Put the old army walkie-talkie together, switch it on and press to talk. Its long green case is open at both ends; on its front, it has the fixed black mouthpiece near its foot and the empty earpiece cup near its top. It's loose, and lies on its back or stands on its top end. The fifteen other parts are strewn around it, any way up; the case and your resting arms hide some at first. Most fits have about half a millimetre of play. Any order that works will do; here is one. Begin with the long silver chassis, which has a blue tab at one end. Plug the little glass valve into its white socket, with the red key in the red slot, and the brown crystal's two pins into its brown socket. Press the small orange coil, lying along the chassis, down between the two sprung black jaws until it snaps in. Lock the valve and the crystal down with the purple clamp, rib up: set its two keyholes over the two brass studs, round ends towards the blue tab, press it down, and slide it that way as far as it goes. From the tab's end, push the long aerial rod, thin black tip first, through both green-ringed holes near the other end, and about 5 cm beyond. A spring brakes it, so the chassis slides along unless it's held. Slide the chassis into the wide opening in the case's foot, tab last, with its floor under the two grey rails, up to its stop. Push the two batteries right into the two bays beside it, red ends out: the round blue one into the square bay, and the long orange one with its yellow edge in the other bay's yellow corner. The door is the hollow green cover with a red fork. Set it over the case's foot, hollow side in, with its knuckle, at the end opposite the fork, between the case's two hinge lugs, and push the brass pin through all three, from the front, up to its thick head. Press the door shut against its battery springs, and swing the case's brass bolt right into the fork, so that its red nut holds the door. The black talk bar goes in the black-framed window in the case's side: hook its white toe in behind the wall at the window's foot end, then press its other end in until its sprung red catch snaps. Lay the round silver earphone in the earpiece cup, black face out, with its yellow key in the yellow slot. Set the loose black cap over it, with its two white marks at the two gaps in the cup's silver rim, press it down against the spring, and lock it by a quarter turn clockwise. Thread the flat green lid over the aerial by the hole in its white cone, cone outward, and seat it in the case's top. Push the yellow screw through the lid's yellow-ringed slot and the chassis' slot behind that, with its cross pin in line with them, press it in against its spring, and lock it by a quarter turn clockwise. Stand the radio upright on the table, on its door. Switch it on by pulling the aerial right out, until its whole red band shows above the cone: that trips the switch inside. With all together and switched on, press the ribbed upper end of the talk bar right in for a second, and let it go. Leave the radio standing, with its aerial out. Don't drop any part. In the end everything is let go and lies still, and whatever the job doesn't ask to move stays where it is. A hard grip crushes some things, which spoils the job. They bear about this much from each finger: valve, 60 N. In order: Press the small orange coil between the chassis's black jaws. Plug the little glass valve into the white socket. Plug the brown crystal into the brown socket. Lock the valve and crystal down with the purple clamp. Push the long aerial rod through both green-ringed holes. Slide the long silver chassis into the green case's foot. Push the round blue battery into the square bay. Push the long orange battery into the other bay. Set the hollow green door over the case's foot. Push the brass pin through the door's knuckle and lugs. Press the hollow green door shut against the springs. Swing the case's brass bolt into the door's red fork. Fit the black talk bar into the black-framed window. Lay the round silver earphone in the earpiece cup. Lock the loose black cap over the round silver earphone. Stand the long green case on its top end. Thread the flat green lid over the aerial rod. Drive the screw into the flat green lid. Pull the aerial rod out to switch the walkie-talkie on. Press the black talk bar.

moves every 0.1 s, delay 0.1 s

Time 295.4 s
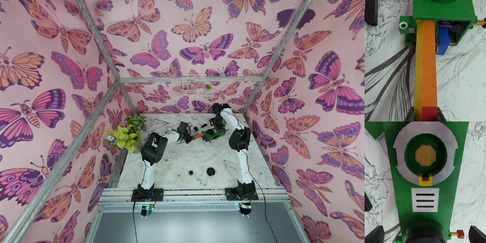C550 R570699394502600500542499409092 L523710382563572529540502408021

R500496502
R499496502
R501505503
R503513504502501501500
R503514504
R503513507503501501500
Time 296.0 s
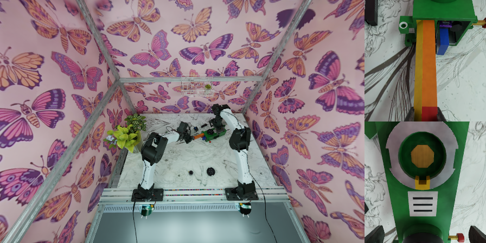C550 R570703393502600498542497409092 L523710382563572529540502408021

R502510509504501501500
R502509508503501501500
R502507507503501501500
R502506506503501501500
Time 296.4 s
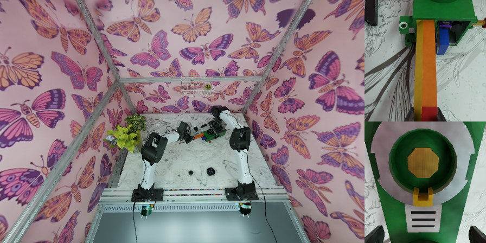C550 R570707395502600500542499409092 L523710382563572529540502408021

R503507504
R502506504
R502505505
R502503504
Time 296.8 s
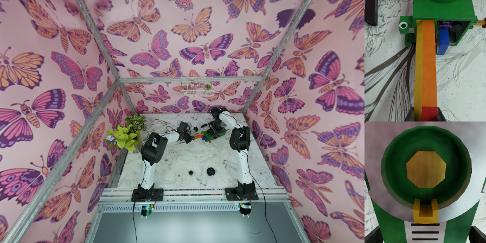C550 R570710395502600500542499409092 L523710382563572529540502408021

R503500504
R502497504
R502496504
R503496503
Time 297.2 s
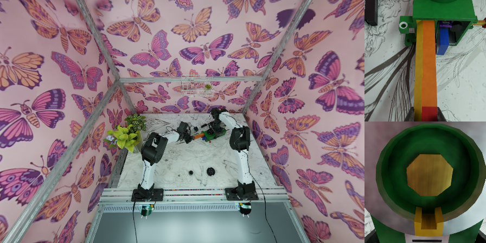C550 R570711395502600500542499409092 L523710382563572529540502408021

R503496503
R502496502
R502497502
R502499501
R502500501
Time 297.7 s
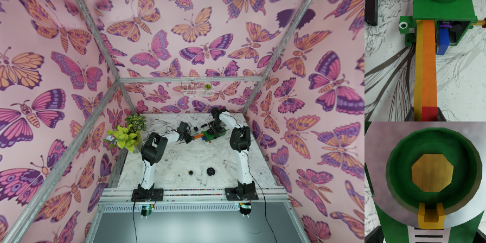C550 R570710395502600502542501409092 L523710382563572529540502408021

hold
hold
hold
hold
R499500499499500500460
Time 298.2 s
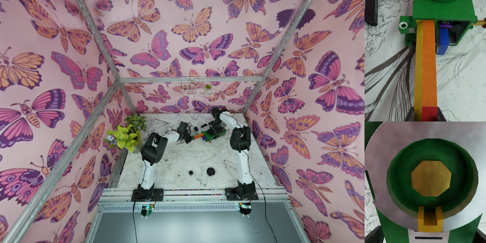C550 R570710396502600502541501409092 L523710382563572529540502408021

R500500499499500500460
R500500499499500500460
R499500500500500500460
R499500500500500500460
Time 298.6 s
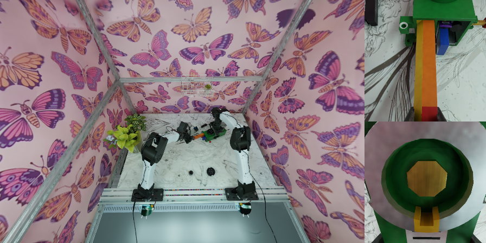C550 R571710395502600501541500409072 L523710382563572529540502408021

R499500500500500500460
R495500499
R492500499501499500490
R489500498
R488500497
R484499495
R480500493
R476500491
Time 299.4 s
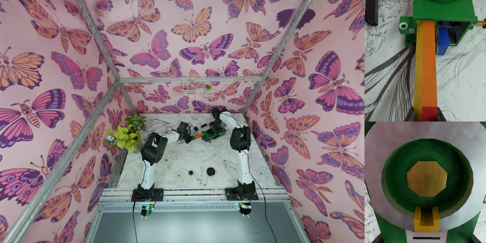C550 R570710395502600501540500409072 L523710383563572529540502408021

R473500490
R471500489
R471500489
R471500488
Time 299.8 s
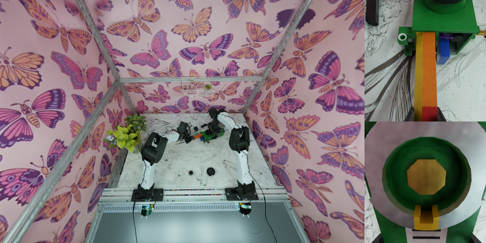C550 R566710393504600502541500409072 L523710383564571529540502408021

R471500488
R469500487500500503490
R468500487500500504490
R468500487500500504490
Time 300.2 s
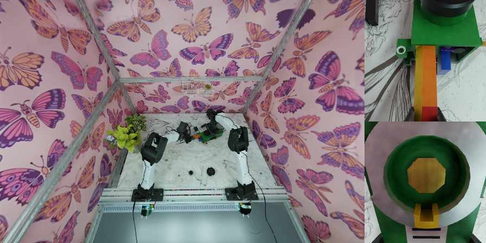C550 R562710392506600502540500409072 L523710382564572529540501408021

R468500487499499504490
R466500487499499504490
R466500487499499505490
R464500486499498505490
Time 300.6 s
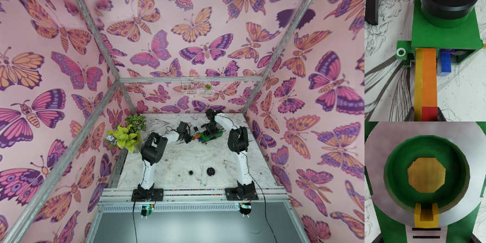C550 R562710391507600503540500408072 L523710382564572529540501408021

R461501485499498506490
R459501484499498506490
R457502484498498506490
R458502484498498507490
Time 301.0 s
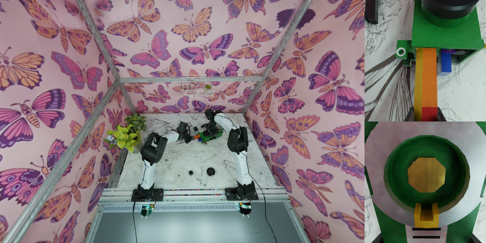C550 R562710391509600504539500408072 L523710382563572529540501408021

R459502485498498508490 L502499500
R459503485498498508490 L502498501
R459503485498498508490 L502498501
R459503485498498508490 L502498501
R459503485497498508490 L502498501
R459503485497498509490 L502498501
R459503485498498509490 L502498501
R459503485498497509490 L502498501
R459503485498497509490 L502498501
R459503484497497509490 L502498500
R459503484497497508490 L502498501
R459503484497497508490 L502498501
R459503485497498509490 L502498501
R500500500500500500490 L502498501
L502498500
R497500499 L502498501
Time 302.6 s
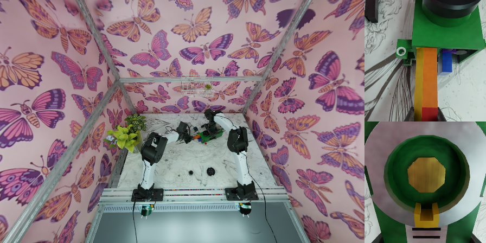C550 R562709391510599504539500408072 L523710382563572529540502409021

R495500498
R494500498
R494500498
R495501499 L500498501500501498500
R497502499499501502490 L501498501500502498500
R497502500499501503490 L501498501501503497500
R498503500499501504490 L502498501501504497500
R498504500499501504490 L502498501501504497500
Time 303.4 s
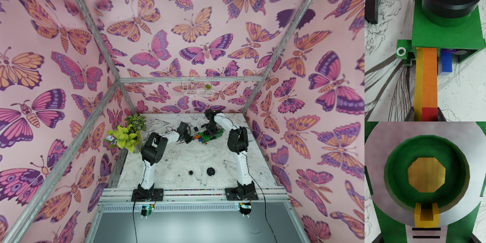C550 R562709391510599504539500408072 L523710382563572529540502408021

R499505500498500504490 L503498501500503497500
R499504500499500504490 L503499500500503497500
R499504500499500504490 L503499500500503497500
R498504500499500503490 L508499502499503497500
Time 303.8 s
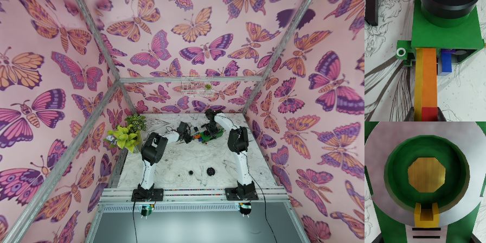C550 R562710391508600503539500408072 L523710383563572529539503408021

R498503500 L515499503499503497500
R498502500 L519499505499502497500
R497502500 L523499506499502498500
R495502499 L525499506
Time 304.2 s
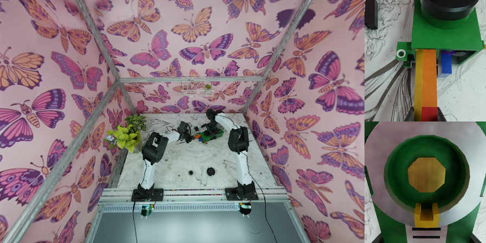C550 R564710392507600503538500407072 L525710384564571529538503408021

R494502498 L526499506
R495502498 L523500505
R495501498 L520501503
R497501499 L514502502
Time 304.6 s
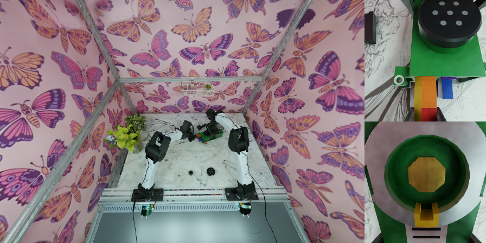C550 R563710391506600503538500408072 L532709386566570529537504407021

R497501499 L513502501
R498501499 L512501501
L512501501
L512501501
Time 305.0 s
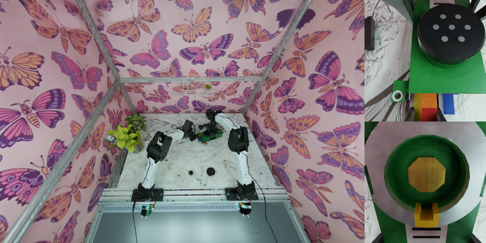C550 R562710391506600503538500408072 L534709387566570529537503407021

L513501501
L510501500
L508501500
L506501499
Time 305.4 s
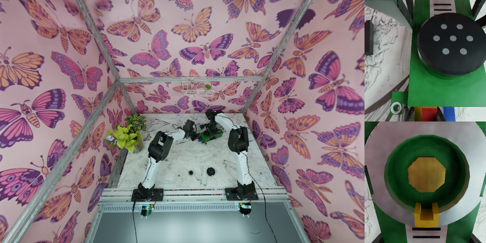C550 R562710391506600503539500408072 L536709388566570529537503407021

L505501499
L505501499
L505501499
L505501499
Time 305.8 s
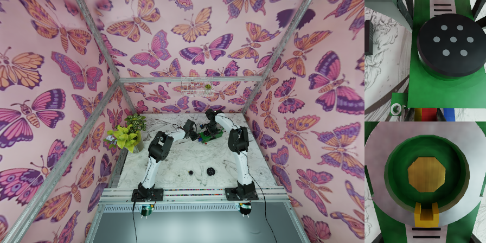C550 R562710391506600503539500408072 L536709388565570528537502407021

L505501499
L505501499
L504501499
L504501499
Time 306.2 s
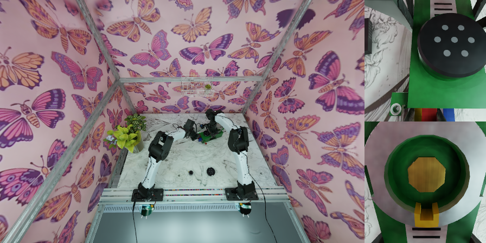C550 R562710391506600503539500408072 L536709388565571527537502407021

L505501499
L504501499
R497500499 L502500500500500500514
R494500499500500501490 L500500500500500500508
R494500499
R494500499 L499503498
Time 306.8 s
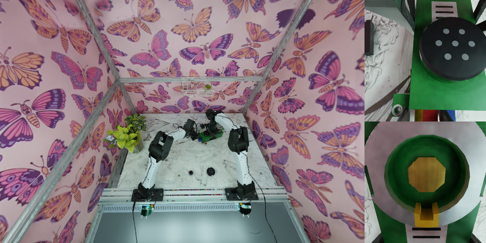C550 R562710391506600503538500408072 L536709388565571528538502408030

R494500499 L499503498
R494500499 L499503498
R494500498 L488493495500499500500
R494500498 L477483492500498500500
R494500499 L476483492
R494500499 L469481492499493501527
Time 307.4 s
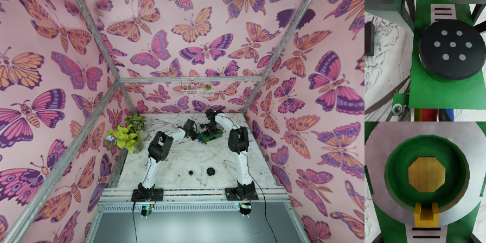C550 R562710391506600502539500408072 L536706387566569528537502407029

R496500500 L464485494498487502527
R498500501 L459500493495480504514
L457511494493474506500
R503500502 L455518499493469506500
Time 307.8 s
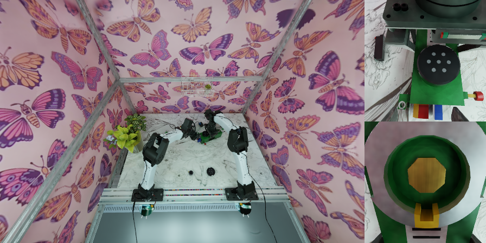C550 R560710390506600502540500408072 L533698385567565536546502411055

R503500502 L454519502493467507500
R503500502 L455516503494465506500
R503500502 L455514504495464506500
R503500502 L453514504496464506500
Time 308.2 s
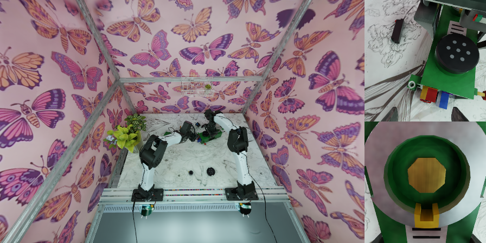C550 R560710390506600502540500408072 L527700385557566550567499425055

R503500502 L452515504496464506500
R502500502 L450516503495463506500
R502500502 L449516502495463506500
R501495499 L448516501495463507500
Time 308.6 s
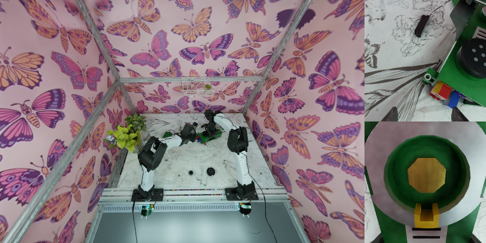C550 R560710390506600502540500408072 L523700385543566562584496446055

R499491495 L446516500495463507500
R496489489500502500490 L445517498495463508500
R494487483501504500490 L443518496494462508500
R491487473501505500490 L441519495494462509500
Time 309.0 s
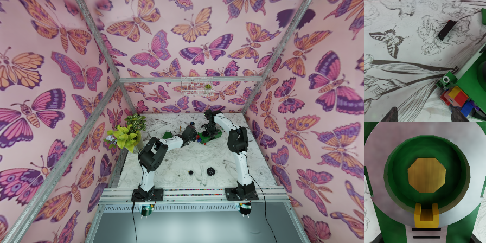C550 R560710390505600503538500408072 L519700387527565571595492470055

R488487465500505500490 L441519494493462509500
R487487460499504499490 L441518495494462510500
R488487460500504499490 L442517495494463510500
R491487464501504498490 L442521494493463511500
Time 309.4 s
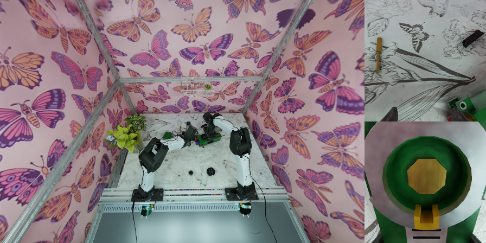C550 R555710379503600501534500406072 L513699387510566575599488498055

R494488467502504498490 L440527492491463512500
R498491475502503497490 L438530490490463514500
R501493482502503497490 L436529488490463514500
R503493490502502496490 L436526486491463515500
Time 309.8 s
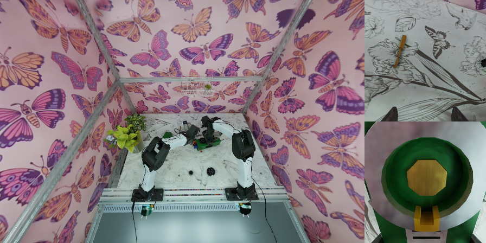C550 R552710371502600501530500405072 L508700389492569572595484526055

R505493493502501496490 L436524485491464515500
R505493494502500496490 L435523484491464516500
R505493494502500496490 L434522482490464516500
R505493494502500496490 L433520481489465517500
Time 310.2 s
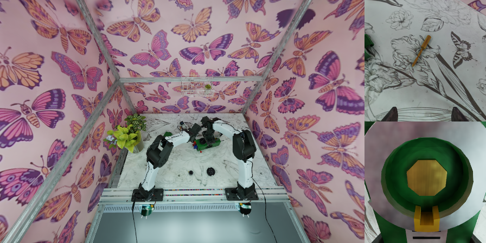C550 R552710371502600501529500404072 L504702389475572565583482552055

R505493494502500496490 L432519479489465517500
R505493495501499496490 L435516479490473519500
R505493497501498496490 L436514479490475519500
R506493500502498497490 L439512479489477520500
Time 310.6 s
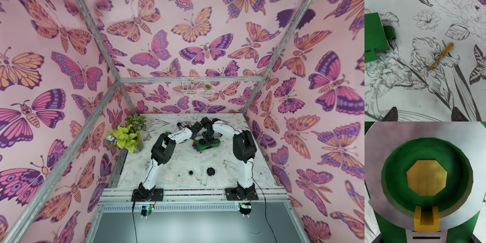C550 R551710369502600500528500404072 L500704388463575555568482571055

R507493501502499497490 L441510482490477519500
R507493502502499497490 L444509481490483520500
R506493502502499497490 L444508479489484520500
R505494503502499498490 L446507480489484520500
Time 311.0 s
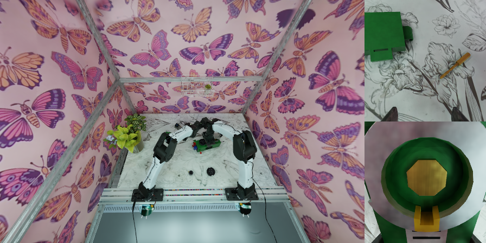C550 R552710368504600500529499404072 L496706388456577547556482581055

R504495504 L446506483489482519500
R501496504 L445507482489483519500
R499497504 L449506481489487519500
R498497503 L454505479489492519500
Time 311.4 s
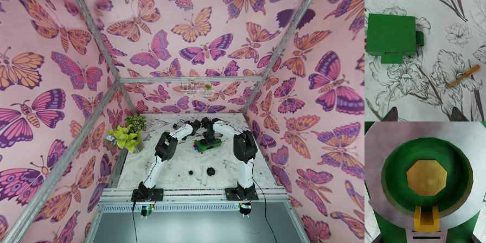C550 R553709368506600501529499404072 L493706389451577540544482588055

R497497503 L457504480488495519500
R497497503 L458504481488496519500
R497497503 L459504482488497519500
R497498503 L459505482489497519500
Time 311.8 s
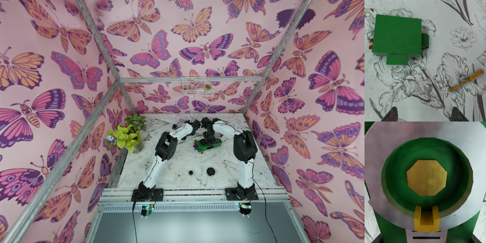C550 R553709369506600501529499404072 L492706388449577538542483589055

R497498503 L461504483489498518500
R497498503 L468502484491499516500
R497499503 L478499486492500513500
R497499503 L487498488494501509500
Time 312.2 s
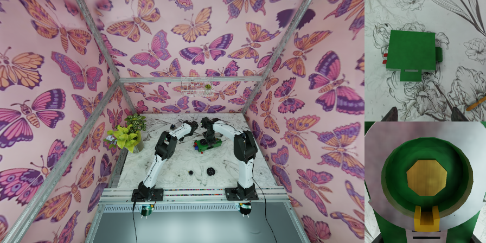C550 R553709369506600501529499404072 L485708386440573533541492591055

R497499503 L492497490495501506500
R498499502 L495498493496500503500
R498500501 L498498495
L500498498
